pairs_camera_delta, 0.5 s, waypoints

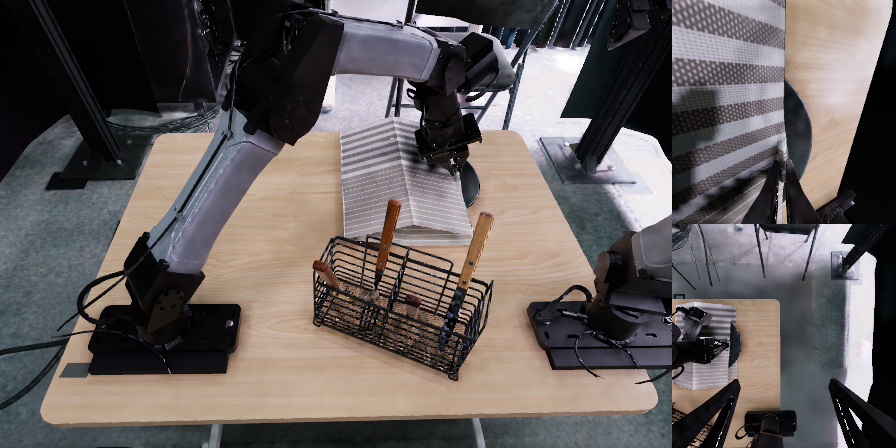R 426 -252 566, 0 26 96, 100 -2 1, 95. L 218 -102 764, 37 55 75, 93 -25 -27, 9. Camera 552, 1 -67 -75

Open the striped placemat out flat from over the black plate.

R: position x=+0 y=+0 z=+0 | L: position x=+13 y=-22 z=-10 rotation rx=+2.1 ry=+3.8 rz=-3.3 grip=-9
